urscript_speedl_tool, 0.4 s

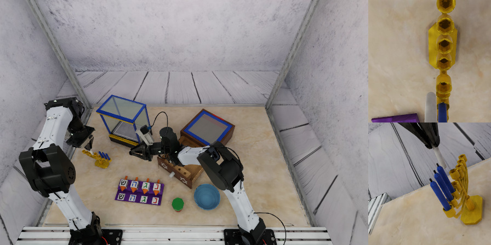R -231 732 458, -99 10 -6, -1 47 88, 23. L -424 716 467, 2 100 -5, 32 5 95, 8. Camera 879, 0 76 65, 100 0 0

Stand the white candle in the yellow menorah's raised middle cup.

speedl(in_tool([0.000, 0.000, 0.000, 0.00, 0.00, 0.00]), a=5) # right
rq_move(189) # right
speedl(in_tool([0.003, -0.001, 0.017, 0.00, -0.01, -0.03]), a=5) # left
rq_move(245) # left
